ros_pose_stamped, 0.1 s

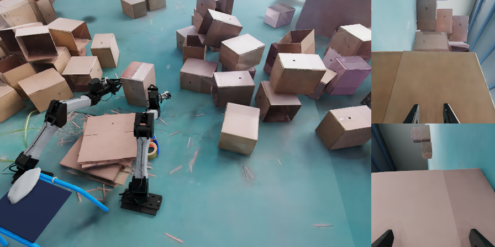R 699 -155 116, 91 41 -8, -10 1 -100, 84. L 712 71 148, 85 -53 -3, 3 0 100, 29. Camera -362 -605 1079, 64 13 -76, 20 -98 1
right_pose: {position: {x: 0.6992, y: -0.1552, z: 0.1157}, orientation: {x: -0.608, y: 0.415, z: -0.352, w: 0.577}}
right_gripper: {position: 0.0836}
left_pose: {position: {x: 0.7116, y: 0.0714, z: 0.1479}, orientation: {x: 0.625, y: 0.353, z: 0.334, w: 0.611}}
left_gripper: {position: 0.0286}

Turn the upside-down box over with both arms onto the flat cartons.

right_pose: {position: {x: 0.6980, y: -0.1581, z: 0.1455}, orientation: {x: -0.603, y: 0.396, z: -0.369, w: 0.586}}
right_gripper: {position: 0.0830}
left_pose: {position: {x: 0.7116, y: 0.0715, z: 0.1521}, orientation: {x: 0.624, y: 0.351, z: 0.335, w: 0.613}}
left_gripper: {position: 0.0284}
